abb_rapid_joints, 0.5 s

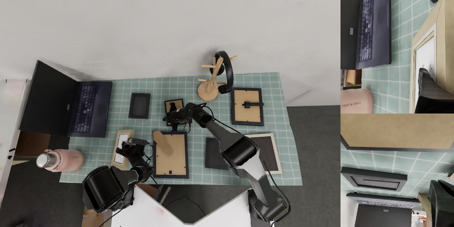R joints 38 133 -94 56 40 80, 352 118 68, 1 65 -76, -99 -9 -10, 0. L joints -53 104 -15 78 58 -108, 219 312 76, 55 62 -57, -6 -65 -76, 19. Camera 153 8 893, 27 10 -96, 4 -100 -9
T_ROB_R: MoveAbsJ [38.4,132.8,-94.4,55.5,39.7,80.2], vmax, fine, tool0;
T_ROB_R: g_MoveTo 0.0;
T_ROB_L: MoveAbsJ [-52.5,104.1,-14.9,77.7,58.4,-108.2], vmax, fine, tool0;
T_ROB_L: g_MoveTo 19.3;

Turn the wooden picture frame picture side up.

T_ROB_R: MoveAbsJ [38.4,132.8,-94.4,55.5,39.7,80.1], vmax, fine, tool0;
T_ROB_L: MoveAbsJ [-49.4,109.0,-16.7,76.6,56.8,-108.8], vmax, fine, tool0;
T_ROB_L: g_MoveTo 81.2;
